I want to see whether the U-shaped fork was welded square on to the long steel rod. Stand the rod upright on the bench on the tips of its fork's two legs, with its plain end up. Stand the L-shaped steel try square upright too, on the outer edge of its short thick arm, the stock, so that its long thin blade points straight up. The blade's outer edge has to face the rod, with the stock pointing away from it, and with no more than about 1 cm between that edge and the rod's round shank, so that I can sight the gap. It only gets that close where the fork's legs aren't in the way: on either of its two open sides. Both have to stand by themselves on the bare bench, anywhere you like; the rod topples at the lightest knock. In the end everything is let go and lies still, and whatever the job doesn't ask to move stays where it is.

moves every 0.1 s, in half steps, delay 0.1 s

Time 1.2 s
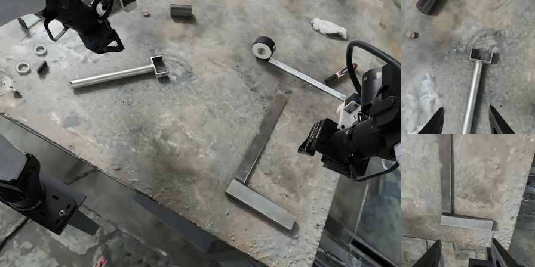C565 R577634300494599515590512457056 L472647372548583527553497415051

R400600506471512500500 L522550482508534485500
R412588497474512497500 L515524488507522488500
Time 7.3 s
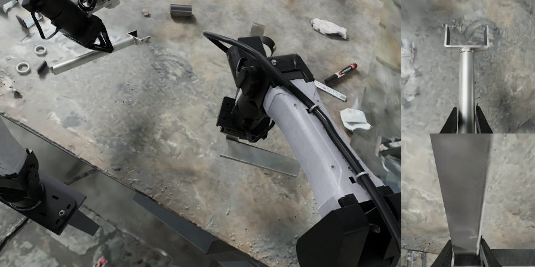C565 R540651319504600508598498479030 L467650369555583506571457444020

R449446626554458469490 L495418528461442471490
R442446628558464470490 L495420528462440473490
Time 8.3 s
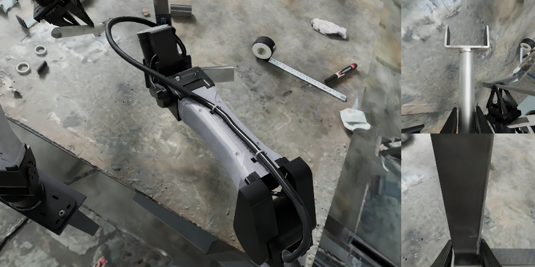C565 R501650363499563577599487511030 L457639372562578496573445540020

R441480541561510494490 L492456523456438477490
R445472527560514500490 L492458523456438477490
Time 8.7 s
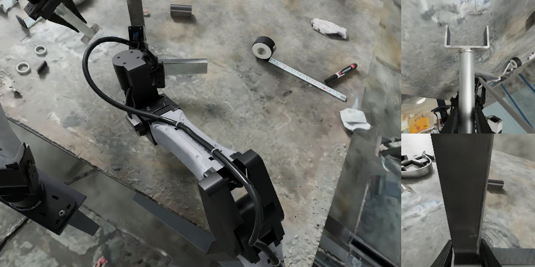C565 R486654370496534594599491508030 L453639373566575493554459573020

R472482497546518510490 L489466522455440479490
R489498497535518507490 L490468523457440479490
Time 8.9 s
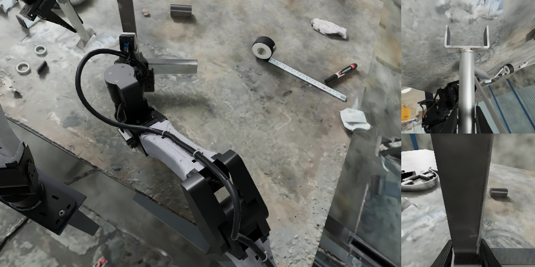C565 R481655370496521598600495505030 L451640373568573492542470585020

R499512498524516504490 L492468523457442481490
R507504504516514500490 L494468522463448479490
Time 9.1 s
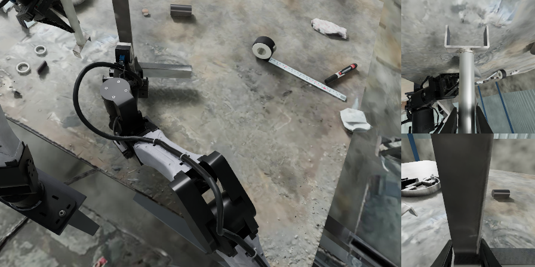C565 R478660368497513599600498503030 L449641373570571491530482594020

R508486508515512500490 L496468522470454481490
R506468509512508497490 L500466523479462483490
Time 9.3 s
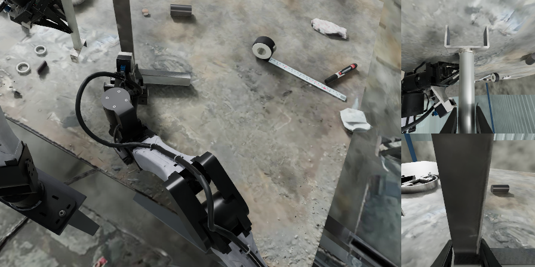C565 R479664368499511599600499501030 L448642374571569491519494598020

R505466509510508497490 L501462520487468483490
R505466509507506496490 L506460521496478485490
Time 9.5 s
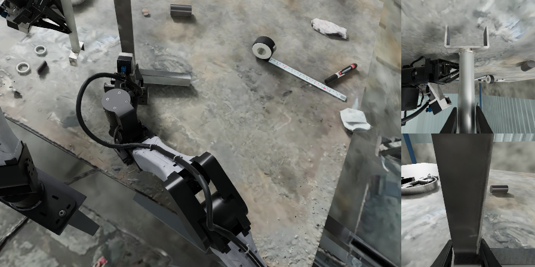C565 R479664368499510599600499501030 L447642374572569491511502599020

R505466509507506496490 L508460521502484485490
R505466509507506496490 L508462521506488486490
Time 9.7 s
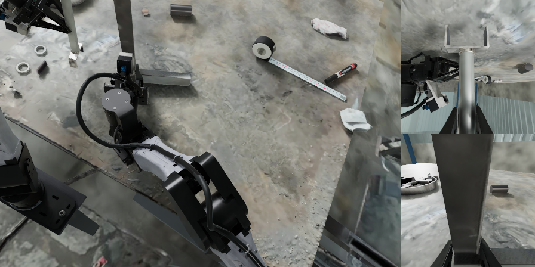C565 R479664368499510599600499501030 L447642374573568491507505600020

R503466510507506496490 L508460521508490485490
R502468508508506498490 L508460521510490485490
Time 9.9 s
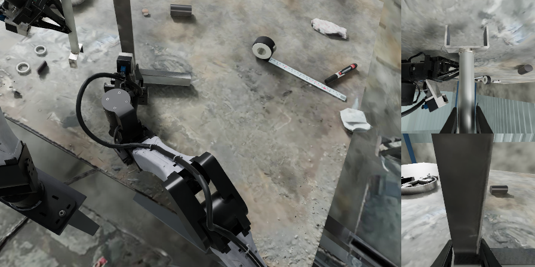C565 R479664368500510599600499500030 L447642374573568491507506600020

R502468506506504500490 L509466516509492487490
R499470504507502502490 L507474511508494490490
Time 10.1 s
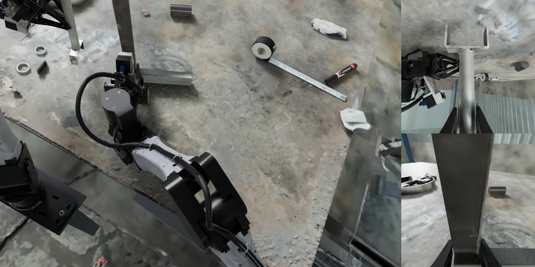C565 R480663369502509600600496499030 L447640375575566493504505600020

R497470505505500503490 L506480507507496494490
R495474504505500505490 L504484505505498496490
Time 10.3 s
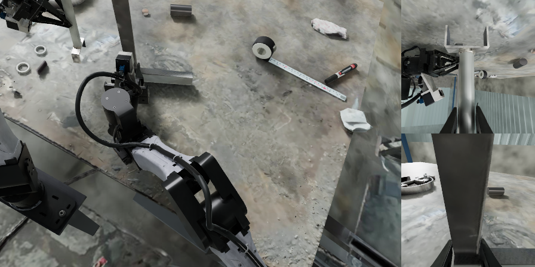C565 R480663369503509600600496498030 L448639376577564495503504600020

R497480503 L501488502
R498484501 L501490502
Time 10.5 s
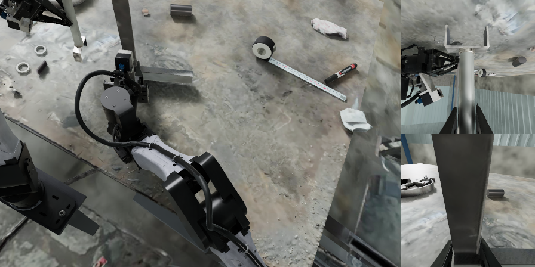C565 R480661369503508600600496498030 L448638376578563496502504600020

R498488501 L499494498
R498490501 L499494498
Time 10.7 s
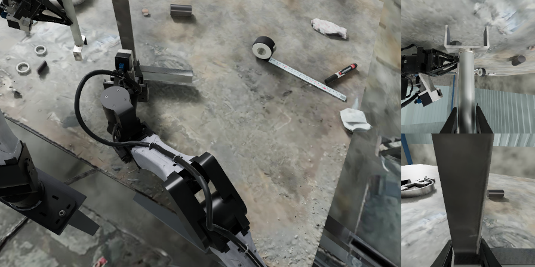C565 R480661369503508600600496497030 L448638376578563496502504600020

R498490501 L499494498
R498490501
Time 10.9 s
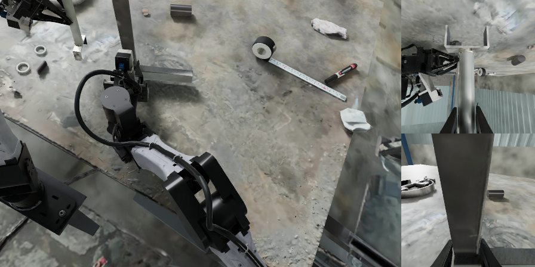C565 R480661369503508600600496497030 L448638376578563496502503600020

R498492501
R498492501
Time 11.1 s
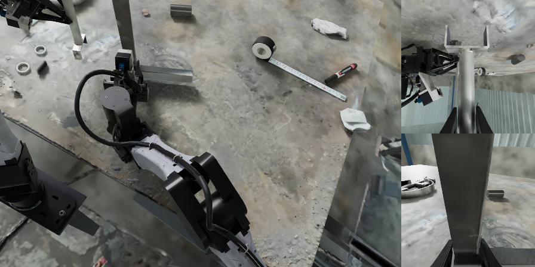C565 R480661369503507600600496497030 L448637376578563497502502600020

R498492501
R498492501
R498492501
R498492501
R498494501
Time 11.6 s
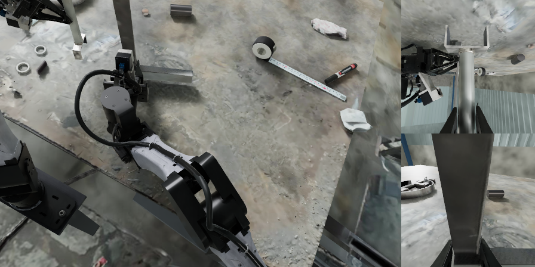C565 R480661369503507600600497497030 L448637376578563497502502600020

R498492501
R498494501
R498494501
R498494501
R500502500
R500510500498500501490
R500516500497500503490
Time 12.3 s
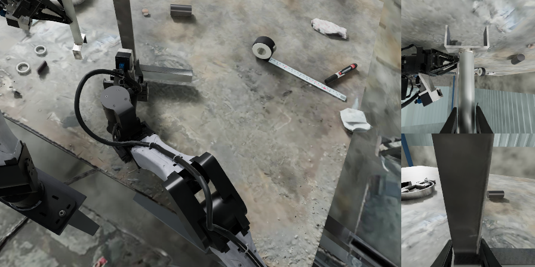C565 R480660369503507600600498497030 L448637376578563497502502600020

R501522502495500504490
R502528501492500502490
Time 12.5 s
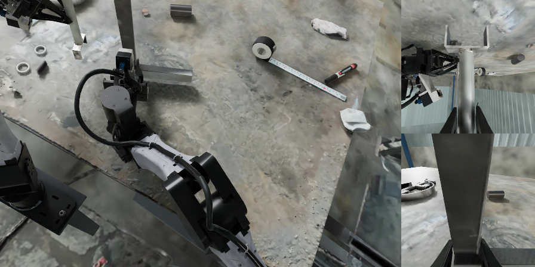C565 R480660369503507600600499497030 L448637376578563497502502600020

R502534501492500502490
R504534501494498500490
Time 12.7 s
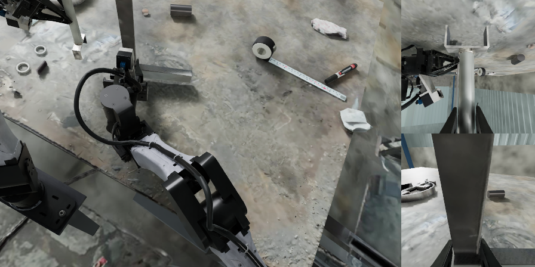C565 R479660370503507600600500497030 L448637376578563497502502600020

R504530501
R504532501495500497490
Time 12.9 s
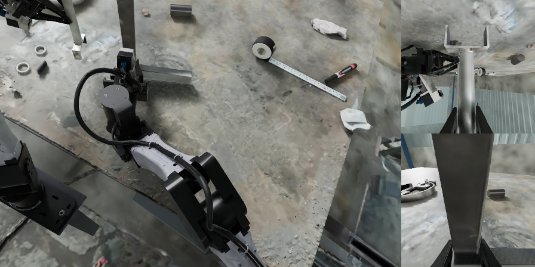C565 R479660370503508600600501497030 L448637376577563497502502600020

R504532501495500495490
R504532501495500495490
R504532501495500495490
R506532500495500495490
R506530500495500495490
R504530499495500497490
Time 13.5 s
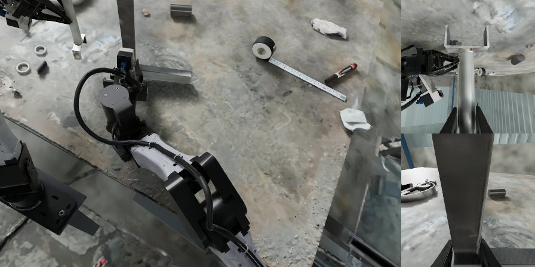C565 R479661370502508600600501497030 L448637376577563497502502600020

R502526499
R502516499
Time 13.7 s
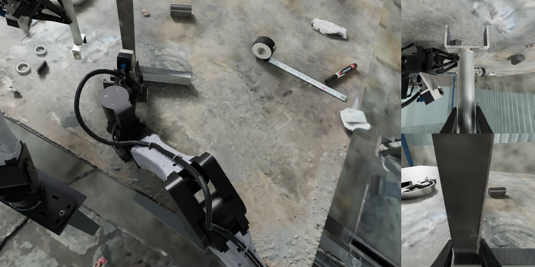C565 R479663369502509600600500498030 L448637376577563497502502600020

R502504499
R502504499
